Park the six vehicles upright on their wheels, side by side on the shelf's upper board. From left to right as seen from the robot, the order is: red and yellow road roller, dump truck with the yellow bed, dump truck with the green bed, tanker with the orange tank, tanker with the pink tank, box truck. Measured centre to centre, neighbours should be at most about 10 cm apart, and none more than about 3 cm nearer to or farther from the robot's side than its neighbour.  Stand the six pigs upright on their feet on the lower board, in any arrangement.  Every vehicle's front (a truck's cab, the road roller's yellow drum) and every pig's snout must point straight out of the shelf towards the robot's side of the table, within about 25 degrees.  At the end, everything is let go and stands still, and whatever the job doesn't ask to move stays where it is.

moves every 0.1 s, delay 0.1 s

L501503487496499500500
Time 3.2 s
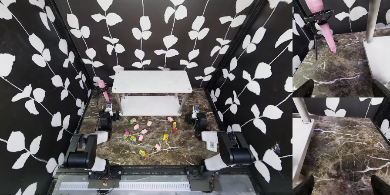C551 R595708377509547588600492494092 L434697378484534593598516511092

L501506473492498500500
L506505458488500499493
L510503451486500499493
L522509451479505496492
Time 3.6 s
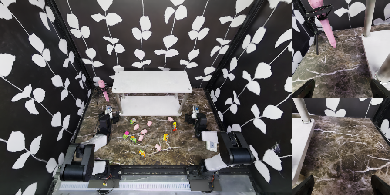C551 R595708377509547588600492494092 L436696370485539591598517509088

L532519451472509495495
L540531454465512496493
L545532458462514497495
L549528461462514500494
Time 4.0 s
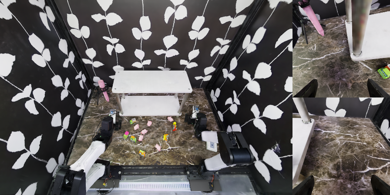C551 R595708377509547588600492494092 L447698357496557582599514495079

L549523462463514502500
L552517462465514504494
L552512462467513505495
L554507461468513507495
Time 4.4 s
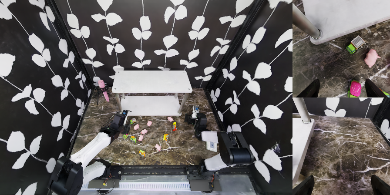C551 R595708377509547588600492494092 L466703349509582557595510470072

L555504460469513508500
L554501459471514510500
L552500457472514511500
L549501454473514514500
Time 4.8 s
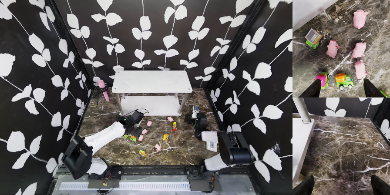C551 R595708377509547588600492494092 L488704339512595529586505449068

L547501452474515515500
L544502451476516517500
L540502450477517518500
L535503455481516517500
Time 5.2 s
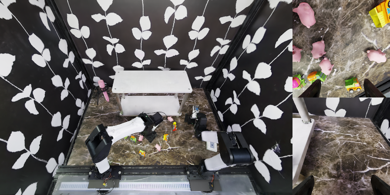C551 R595708377509547588600492494092 L509704328504600506573501432068

L530503460484514516500
L522505470488511514500
L518507478491509511500
L507509489496505507500
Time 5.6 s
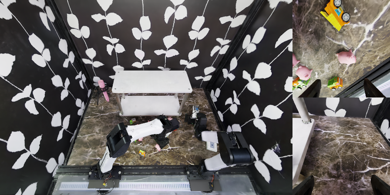C551 R595708377509547588600492494092 L525706319494600494562499421068

L499509498499501504500
L494505501500500503500
L494504500499500503500
L493503499499500504500
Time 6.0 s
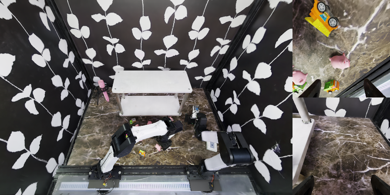C551 R595708377509547588600492494092 L528708317492599493559499419068

L493502499499500504500
L493502499499500504500
L493502499499500504500
L493502499499500504500
L494502499499500503500
L495502500
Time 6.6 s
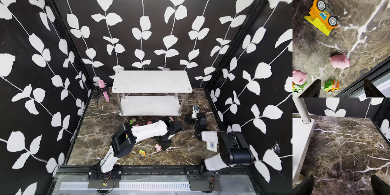C551 R595708377509547588600492494092 L527708317491599493559499419068

L496502500
L497501501
L498501501
hold
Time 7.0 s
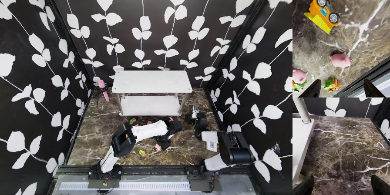C551 R595708377509547588600492494092 L526709317490599492559500419068

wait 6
L505515503502499498500
L509529507503498496500
L508538506503498496500
L508539505502498496500
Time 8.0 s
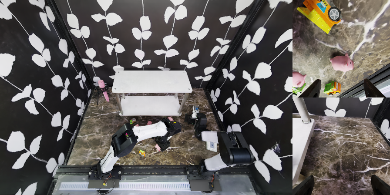C551 R595708377509547588600492494092 L525714317488599492559501419068

L507528503502499496500
L507519502502499496500
L505509501501499497500
L503503500501499499500
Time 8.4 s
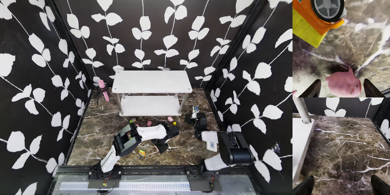C551 R595708377509547588600492494092 L524724316488599492559501420068

L503500500500499499495
L503500501500499499495
L503500500500499499495
L503499500500499499495
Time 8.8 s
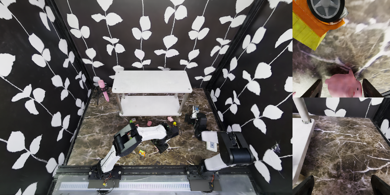C551 R595708377509547588600492494092 L524724316488599492559501420064

L503499500500499499495
L503499501501499499495
L503499500500499499495
L503499501500499499495
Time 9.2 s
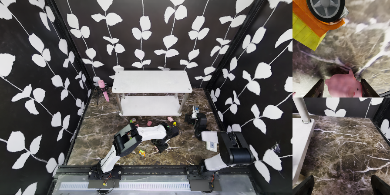C551 R595708377509547588600492494092 L524724316488599492559501420057

L503499500501499499495
L503499500500499499495
L503499501500500499495
L503499500500500499495
